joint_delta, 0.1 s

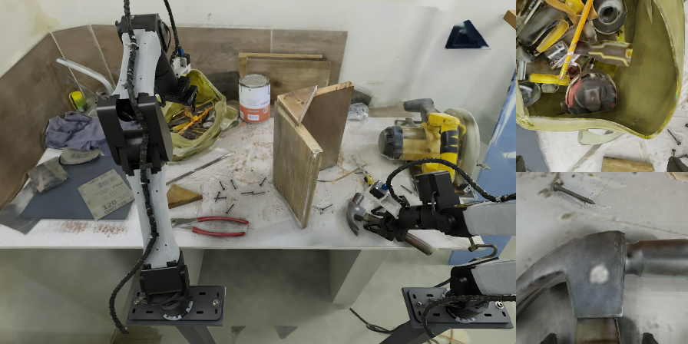R joints 15 70 13 4 -28 -33, 217 -172 14, 38 58 -72, 84 -55 0, 53. L joints 7 125 135 -86 5 22, 459 351 201, 24 -7 -97, -27 -96 0, 86. Camera -215 119 724, 64 2 -77, 1 -100 -1

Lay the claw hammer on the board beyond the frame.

R497500500498491497457 L500500500500500500499
